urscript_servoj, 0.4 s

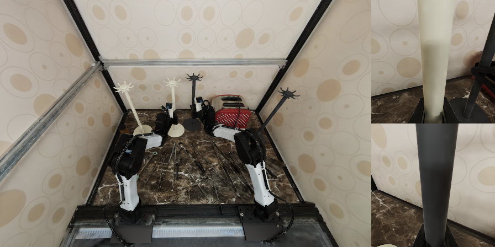R joints 27 135 96 35 0 0, 603 2 193, 89 46 -7, 46 -89 -1, 19. L joints -18 115 65 47 -1 0, 548 127 199, 95 -30 -8, -30 -95 0, 19. Camera -54 65 795, 64 -2 -77, -1 -100 1
servoj([0.4766, 2.3566, 1.6730, 0.6074, -0.0051, -0.0072]) # right
rq_move(203) # right
servoj([-0.3179, 2.0132, 1.1294, 0.8127, -0.0209, 0.0050]) # left
rq_move(202) # left

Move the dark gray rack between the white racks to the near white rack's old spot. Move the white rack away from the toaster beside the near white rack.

servoj([0.4764, 2.2991, 1.6983, 0.5360, -0.0052, -0.0090]) # right
rq_move(255) # right
servoj([-0.3180, 1.9509, 1.1666, 0.7334, -0.0178, 0.0064]) # left
rq_move(255) # left
